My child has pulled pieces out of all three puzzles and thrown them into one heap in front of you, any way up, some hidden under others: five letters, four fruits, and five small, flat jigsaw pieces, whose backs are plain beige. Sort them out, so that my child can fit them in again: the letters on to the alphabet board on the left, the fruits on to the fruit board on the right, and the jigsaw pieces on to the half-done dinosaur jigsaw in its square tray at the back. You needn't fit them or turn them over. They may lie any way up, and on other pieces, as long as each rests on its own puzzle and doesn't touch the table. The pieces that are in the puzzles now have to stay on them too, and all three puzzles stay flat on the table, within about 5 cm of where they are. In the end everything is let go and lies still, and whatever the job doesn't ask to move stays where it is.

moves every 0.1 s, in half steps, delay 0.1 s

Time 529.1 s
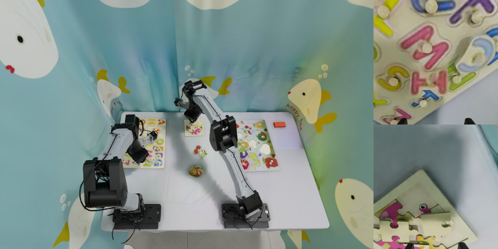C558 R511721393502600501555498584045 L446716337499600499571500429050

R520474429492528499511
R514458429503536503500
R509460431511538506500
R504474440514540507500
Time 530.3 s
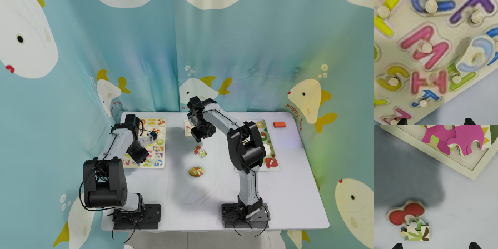C558 R522716358504600497586498552056 L446716337499600499571500429050

R495500465502520505500
R493500472504518506500
R493502472502516505500
R494504468501514504500
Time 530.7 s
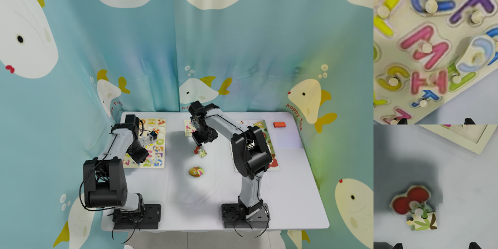C558 R523715353504600498590498544056 L446716337499600499571500429050

R495502471501512504500
R494502475502512505500
R496504475501512504500
R494502475501510504500
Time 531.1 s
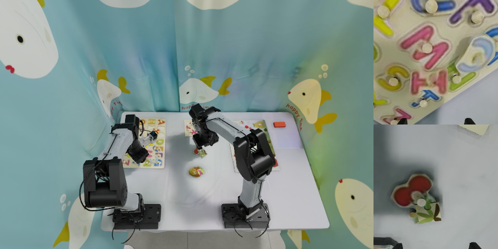C558 R523715349503600498592498540056 L446716337499600499571500429050

R495504477501510504500
R494504481501508504500
R493504485501506504500
R491504490
